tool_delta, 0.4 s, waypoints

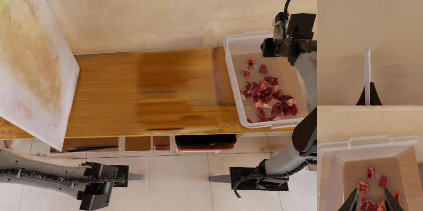R 382 688 485, 1 78 62, 100 0 -1, 39. L -402 252 195, 4 -32 95, 99 10 -1, 3. Camera 872, -6 94 34, 100 7 0

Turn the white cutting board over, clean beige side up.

R500500500500500500501 L493550504505503497497
